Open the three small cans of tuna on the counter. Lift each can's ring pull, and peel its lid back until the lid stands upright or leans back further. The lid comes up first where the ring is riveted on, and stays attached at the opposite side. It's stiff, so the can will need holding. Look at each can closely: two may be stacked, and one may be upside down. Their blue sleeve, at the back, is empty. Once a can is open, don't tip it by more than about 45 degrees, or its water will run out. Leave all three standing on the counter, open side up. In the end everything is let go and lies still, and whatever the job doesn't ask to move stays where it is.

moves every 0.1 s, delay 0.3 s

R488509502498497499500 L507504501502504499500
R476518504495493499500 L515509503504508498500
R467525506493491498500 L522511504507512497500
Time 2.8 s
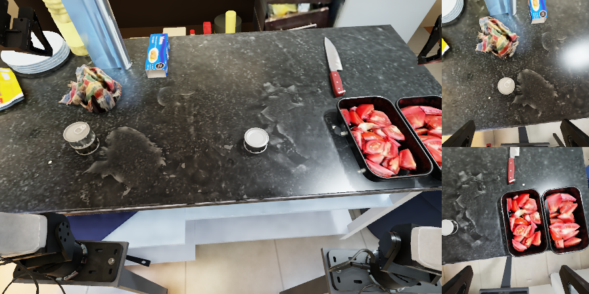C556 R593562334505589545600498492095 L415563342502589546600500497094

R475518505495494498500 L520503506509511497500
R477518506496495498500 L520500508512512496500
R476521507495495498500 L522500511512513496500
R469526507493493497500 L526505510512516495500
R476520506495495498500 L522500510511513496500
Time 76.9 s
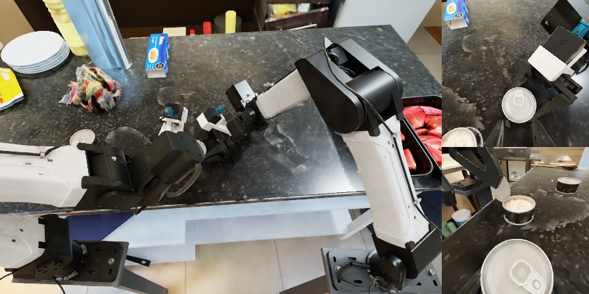C556 R481634335413526459458503591064 L478617330516559579598501479033

R500498499 L503512508500502495500
L503508508501502495500
L503506508501501495500
L502507508500501495500
L501508507500501496500
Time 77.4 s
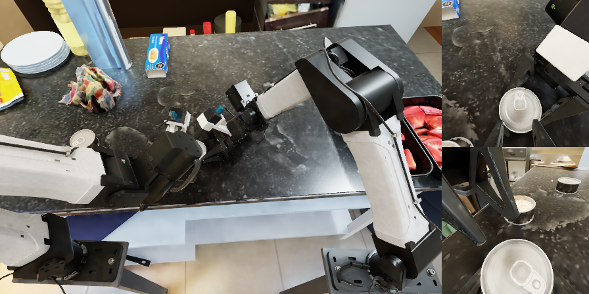C556 R481634335413526459458503591064 L479622333519561577597498477033

L500508507500501496500
L500508506500501496500
L499505504500501497500
L499503502
L498502500
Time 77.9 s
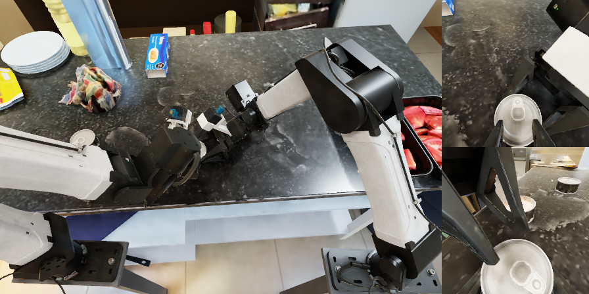C556 R481634335413526459458503591064 L480625336522561577597494477033

L498502500
L497503500
L497503500
L497502500
L498501500
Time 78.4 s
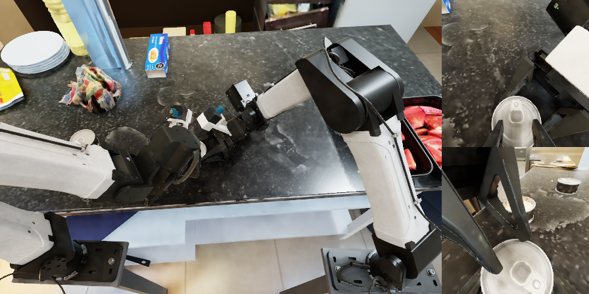C556 R481634335413526459458503591064 L481625336523560576597493477033

hold
hold
hold
hold
L501503503500501502500
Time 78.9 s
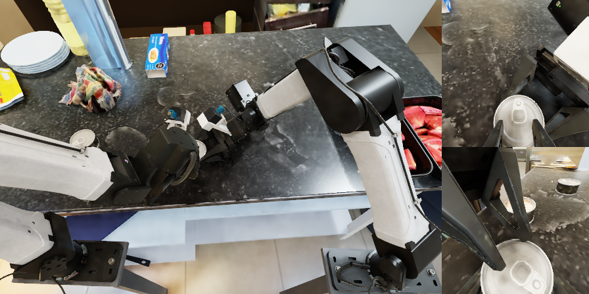C556 R481634335413526459458503591064 L480626336524560576597492476033

L503506506500501503500
L504506506500501503500
L506505506500501503500
L508501507
L507501507501501502500
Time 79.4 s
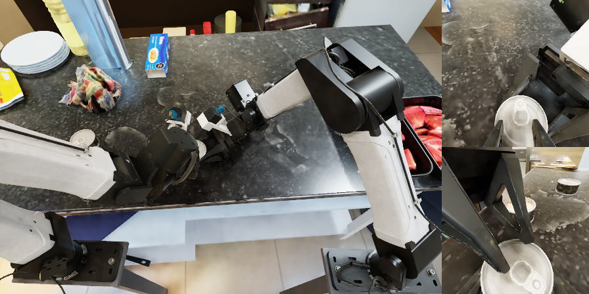C556 R481634335413526459458503591064 L480629337522561576597495476033

L506502506
L505503504
L504504504
L502506503
L501505502
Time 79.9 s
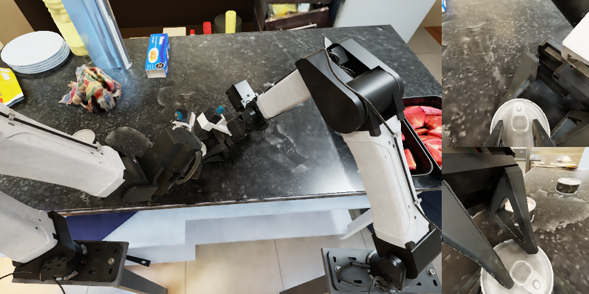C556 R481634335413526459458503591064 L481630338522561576597497474033

L501505501
L500505499498500502500
L500505499498500502500
L499505499497500502500
L499505499497500502500
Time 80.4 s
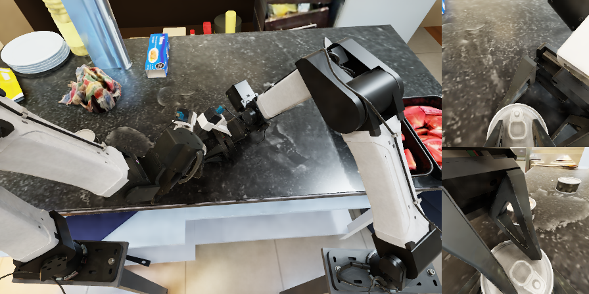C556 R481634335413526459458504591064 L482630339523559577597496475033

L499505499498500502500
L499505498498500502500
L499505498
L498505497
L498505497
L498505497
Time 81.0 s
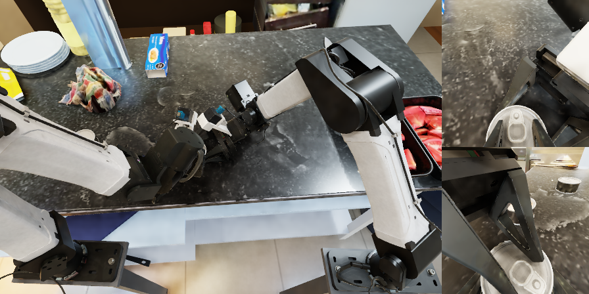C556 R481634335413526459458504591064 L482630340522559577597497475033

L498504497
L498504497
L497504496
L497504496498500501468
L497504497498500501467
L498504497498501501481
L498503497499500501481
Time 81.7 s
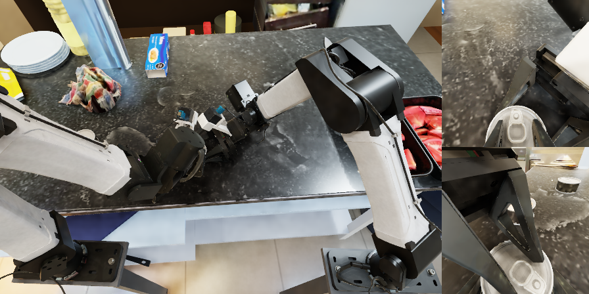C556 R481634335413526459458504591064 L482630340521560577597497475020

L498504497499501501481
L498500497491500503490
L497497498483500505490
L499495497476501506490
L498496496474501506490
L498497495481501504490
L499498494489501502490
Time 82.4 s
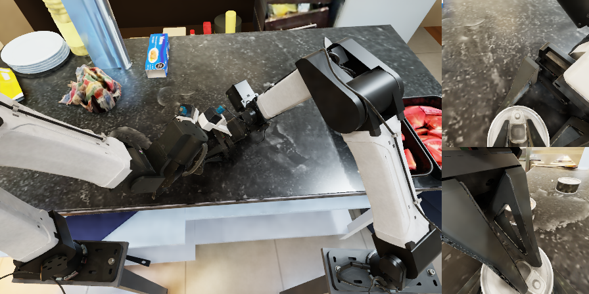C556 R481634335413526459458503591064 L482630340518570569597498476020

R500502501 L499499495495501500514
R501502502 L500498497498502499512
R501502502 L501498498499502499510
R501501502 L501495502
R500501502 L501495503
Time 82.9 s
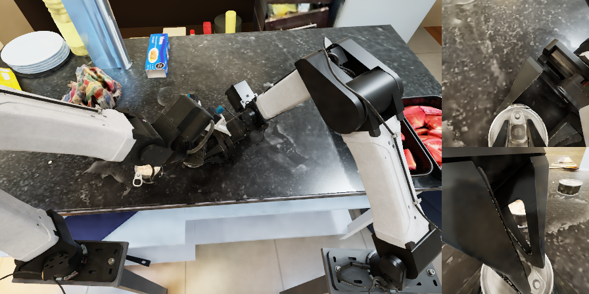C556 R481634335413525458457504590064 L482630339516581556597498476031

R500501502 L501495503
R500501502 L501497503510500497500
R500501502 L501499504518500495500
R500501502 L502500505524499493500
L502501507527498493500
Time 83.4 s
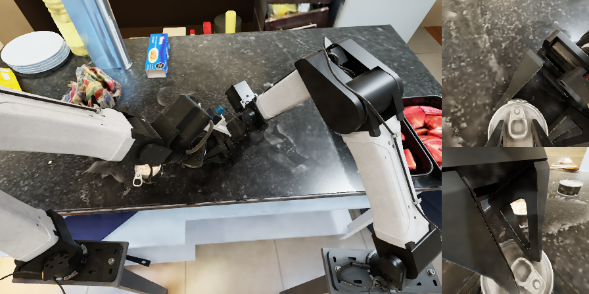C556 R481634334413525458457503590064 L482630338517581556597497475031

L503501508520498495500
L502502508512498497500
L502503505506499499500
R498499498 L501503502503499499500
R499499498 L501504501
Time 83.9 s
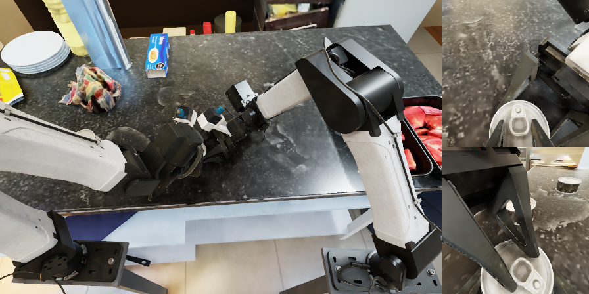C556 R481634336413527459459504591064 L482630339522563574597497474031

R499499498 L500504501
R499499498 L500504501
R499499499 L499504500
R499499499 L499504499
L498504498
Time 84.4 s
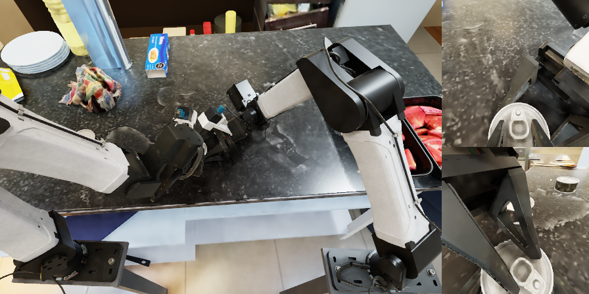C556 R481634336412527460459504591064 L482630340522561576597496475031

R499499499 L499504498
R499499498 L499504498
R499499498 L498504498
L498504498
L498503498
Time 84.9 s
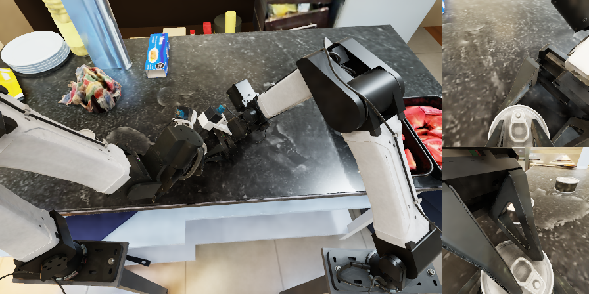C556 R481634336413527460459504591064 L482630341522560577597496475031

L498504498499500502470
L498503498499500502470
L498503498499500501481
L499503498499500501481
L498503498499500501481
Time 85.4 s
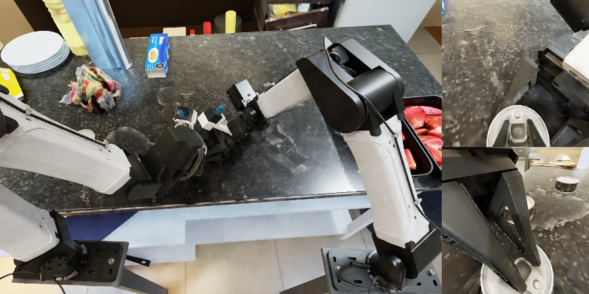C556 R481634336413527460459504591064 L482630341522559577597496475020

L498501499493500503490
L498500499487500504490
L499499499482501505490
L500498498479501505490
L497486498486500504490
L493473498493499503490
L491461499500498502490
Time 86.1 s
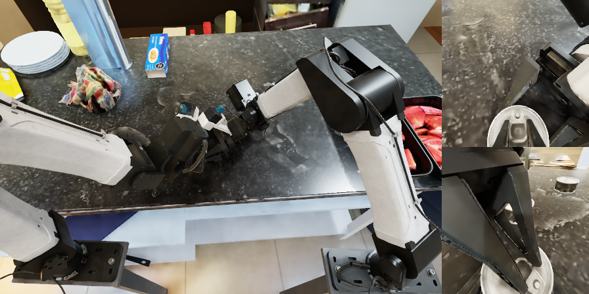C556 R481634336412527460459503591064 L482630341519570569597497476020

R503502502 L492449503505497501490
R507506505502502498490 L497442507509498500490
R510511508502503497490 L499435509512498499490
R512518508502504495490 L500432511513497499490
R513526508502505493490 L503429511514498499490
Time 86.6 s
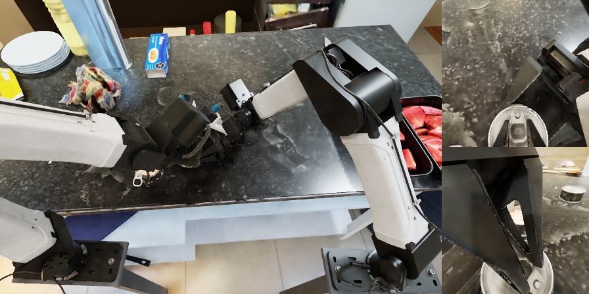C556 R478629333413521455454503589064 L479625338512578561598500480020

R515533509502507490490 L504429507513499499490
R515539510501508488490 L504427503513499498490
R515545511501509486490 L503429496514500497490
R515551512501510483490 L502433489514502496490
R516557515501512481490 L503437484517503494490
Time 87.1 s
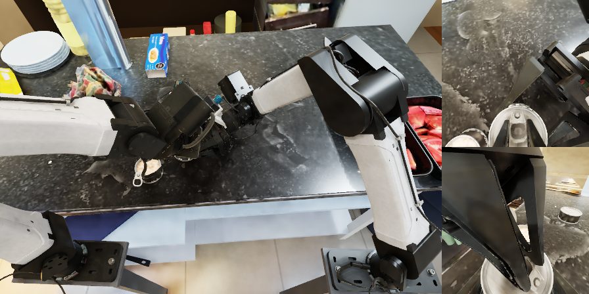C556 R477621332414512450450497586064 L478616337505579562599505486020

R517561519501514478490 L505441481519505494490
R518566525501517476490 L507447478520506493490
R519572529501519473490 L508455475520507493490
R520576533501520472490 L510463471518508492490
R521577538502522471490 L511469469517509492490
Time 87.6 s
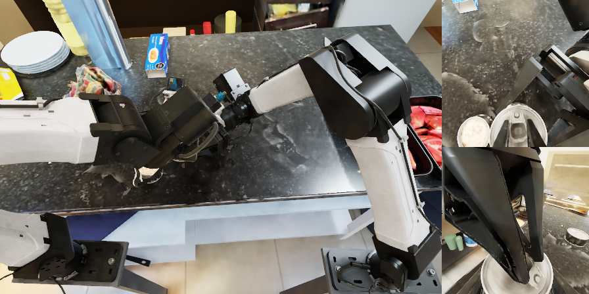C556 R475614327418503443443491581064 L476608331502572569599506490020

R522576542502523471490 L513477468515510492490
R523575545502523471490 L514486466513511492490
R522572547502523471490 L511496464510511493490
R522566547501523472490 L509505462509511493490
R522559547500522474490 L507511463508511493490
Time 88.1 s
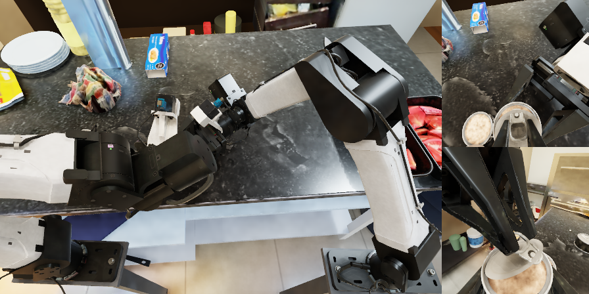C556 R475617323420504441441491580063 L476604323505554584599505491021

R523553546499521475490 L506517464507510494490
R523549546498521477490 L506523467507510495490
R523544545497520479490 L506527469507510496490
R523540544496519480490 L505532472504510496490
R522535545497518482490 L505535474501510497490
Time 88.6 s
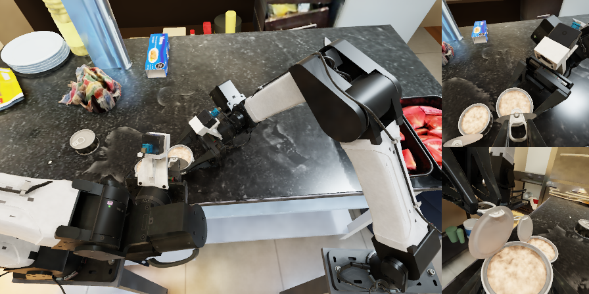C556 R474624324418512444443491582063 L474609313512536592599500487021

R522530546497518483490 L505538476496511498490
R523524547497518485490 L506542477491511500490
R522519547498517488490 L507544479488511501490
R523514548498517490490 L508547481486511502490
R522510548497516492490 L509545486485511503490
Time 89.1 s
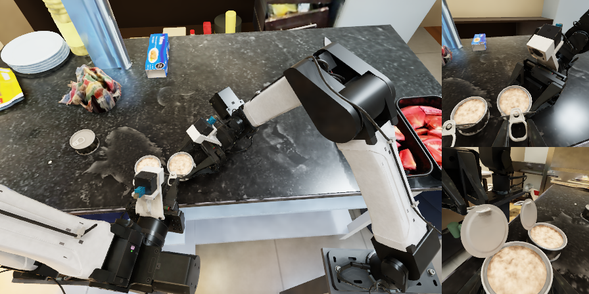C556 R475630322418520446444497583063 L473617309518520596598497483021

R521504548497515494490 L511541491484511504490
R521505546497515493490 L514527506484510504490
R521505544496514493490 L517515521485509505490
R521505542496514493490 L521505533486510505490
R520506532494512493490 L525494537491513505490
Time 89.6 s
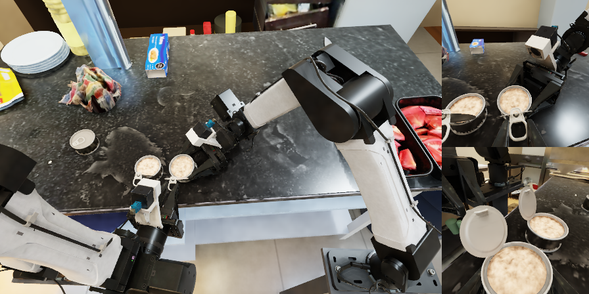C556 R475633324417522449446496584063 L472621309520511597598494481021

R517507518492508494490 L525491526496515505490
R511507507492505494490 L522490515500513505490
R505507497492502494490 L518490508502511504490
R503507494493501495490 L514490506503508505490
R502507493494500495490 L512489506503507506490
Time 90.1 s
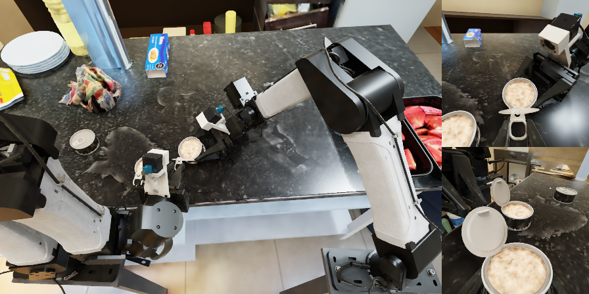C556 R480632337412525460458494590063 L475622323521523595598492481020

R501507492494500496490 L512490505503507506490
R500507491495499496490 L512490503503506505490
R500506491496499497490 L511491502504506505490
R499506491497499497490 L510491501504506505490
R499505492 L510492501503505505490
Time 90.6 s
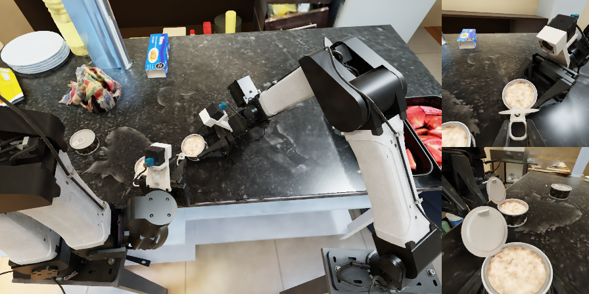C556 R481632338411525461460498591063 L475621324523523595597492478020

R499505492 L510492501503505505490
R499505493 L509493500503505505490
R499504494 L509493500502504504490
R498504494 L508494500502504503490
R498503495 L507494501501503501490
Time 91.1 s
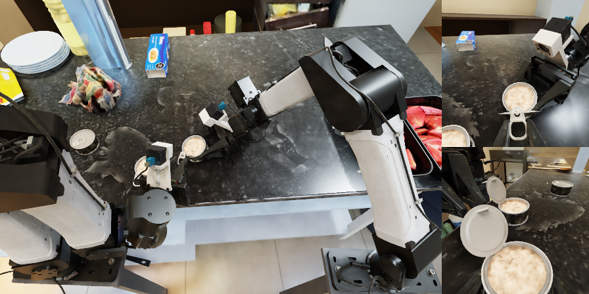C556 R482633338412525461460502592063 L476621325524522594597495477020

R498502496 L506495501
R498502497 L505496501
R498502497 L505496501
R498501497 L504496501501500497490
R498501498 L504496501501500497490
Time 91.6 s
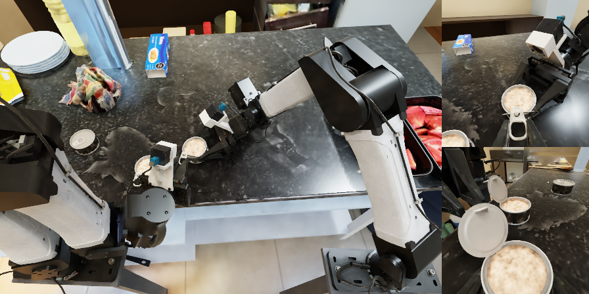C556 R482633337412525461460503592063 L477620324526523594596500473020

R498501498 L503496501500500496490
R498501498 L503497501500499496490
R498501498 L503497500500499495490
R498501498 L503497500500499495490
R498501499 L502497500500499495490
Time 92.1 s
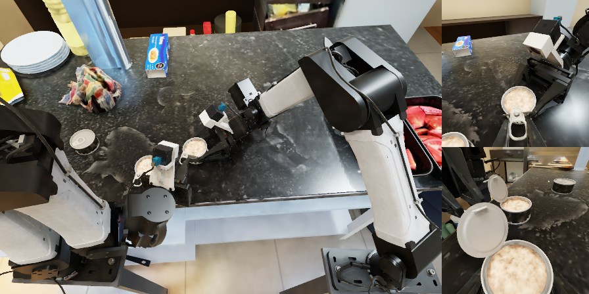C556 R482634337412526460460504592063 L477620325526522594596502473020

R498500499 L502497500500499495490
R498500499 L502497500500499495490
R497500499 L502497500500499495490
R497500499 L502497500500499494490
R498500499 L502497500500499494490
R497500499 L502497500500499494490
R497500499 L502497500500499494490
R497499499 L502497500499499494490
R497498499 L502497500499499494490
R497498499502499501532 L502497500499499494520
R498498499502499501532 L502498500499499494520
R498498500503499501527 L501498501500498494517
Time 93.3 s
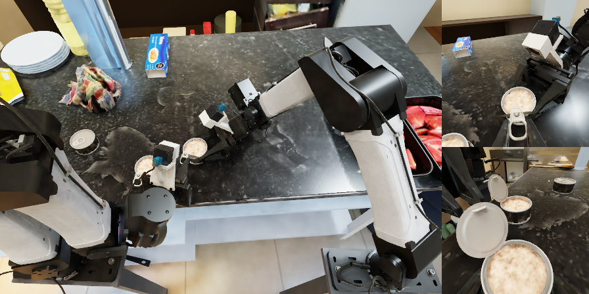C556 R482634337412526460460504592063 L478620325526522594596503472020

R504500520507504501500 L493497502500495493500
R510501533508508501500 L491497503501494494500
R509501534508508500500 L491497502501494494500
R506501528508507500500 L491497502501494495500
R510492523507504500500 L489493493494494500506
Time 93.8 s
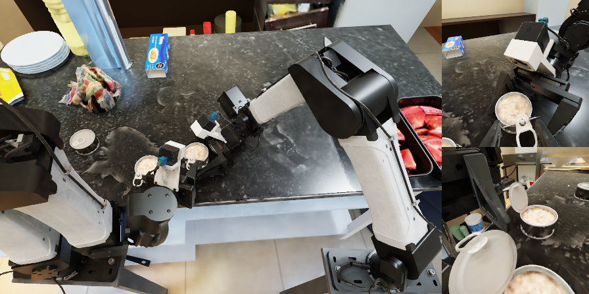C556 R479633328415523452452508588093 L481620324531524592595502468039

R518483519506501501500 L488490485487495505506
R526474520504500501500 L485482484482494505508
R533470518 L478490486479492510505
R525477506 L465500492477487513507
R514485495 L457496497477484510505
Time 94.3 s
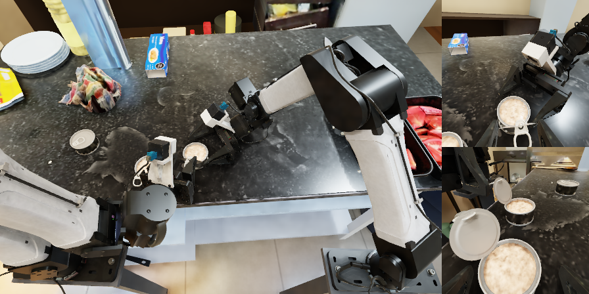C556 R485631339412526459459503591093 L480611322529524593595486473047

R505493488498497500500 L454493501478481504507
R500493490 L452495504479480501505
R498493493 L454504504479481500507
R498493495 L458506503480482499505
R505488497500504500500 L463502502481483496507
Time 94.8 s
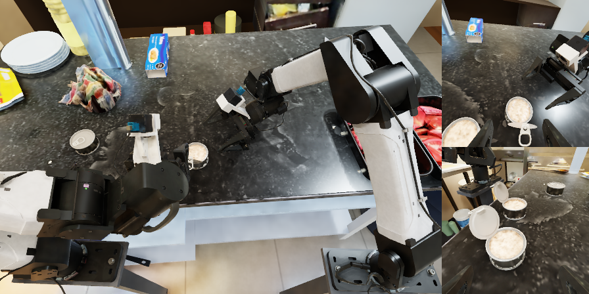C556 R492626342412527460459503591093 L471603324513543590598480495057

R513483499500509499500 L467498502482483493505
R521479503500514498500 L468497502483483492506
R522478511502516497500 L469497502483483491500
R524482517503518496500 L471499501483484491507
R524485516502518496500 L472499501483484490505
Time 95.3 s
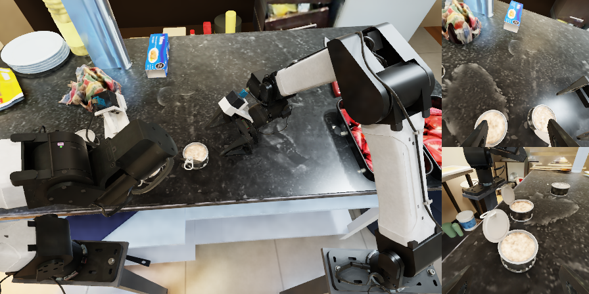C556 R495623337411527462462506592093 L457603328494559580593474527068

R524487514501518495500 L473499500483485490507
R524486515501519495500 L474500500483485489505
R524485515502519495500 L476502500483485489507
R525485514502519495500 L477504499482486489505
R525485514502519495500 L478504499482486489507
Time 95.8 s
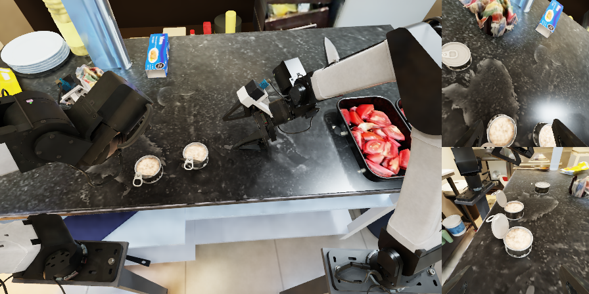C556 R505615339407532481482507598093 L444601333483572567577467555078

R526486514501519495500 L479503499483486488505
R527487513500519495500 L480504499483486487506
R527487513500519495500 L481504499484486487500
R527488512500519495500 L481505499484485487505
R528488511500519495500 L482505499484485486500
